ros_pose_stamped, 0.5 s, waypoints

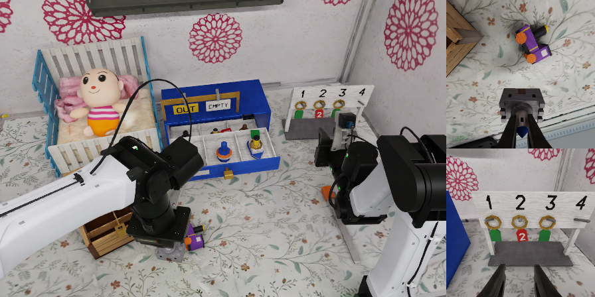R 426 -367 114, 99 -13 -10, -13 -99 1, 33. L 198 54 118, 0 -5 -100, -34 -94 5, 14. Camera -119 2 745, 65 -12 -76, -18 -98 0
right_pose: {position: {x: 0.4257, y: -0.3666, z: 0.1140}, orientation: {x: 0.740, y: -0.044, z: 0.670, w: 0.045}}
right_gripper: {position: 0.0333}
left_pose: {position: {x: 0.1985, y: 0.0542, z: 0.1177}, orientation: {x: 0.985, y: -0.170, z: 0.006, w: 0.025}}
left_gripper: {position: 0.0136}

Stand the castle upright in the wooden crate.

right_pose: {position: {x: 0.4258, y: -0.3665, z: 0.1138}, orientation: {x: 0.740, y: -0.043, z: 0.669, w: 0.045}}
right_gripper: {position: 0.0342}
left_pose: {position: {x: 0.2754, y: 0.1042, z: 0.1879}, orientation: {x: 0.999, y: 0.045, z: -0.001, w: 0.005}}
left_gripper: {position: 0.0000}
